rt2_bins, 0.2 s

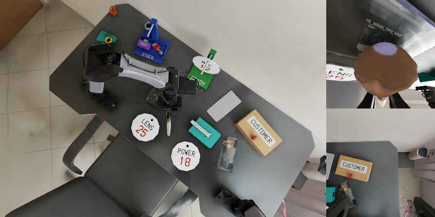R 278 -444 314, 47 1 -88, 1 -100 0, 92. L 125 80 45, -41 -32 -85, 60 -80 1, 19. Camera -6 7 952, 15 12 -98, 63 -78 0

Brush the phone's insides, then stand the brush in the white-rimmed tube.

0 128 128 128 128 128 128 0 129 117 125 130 129 128 252
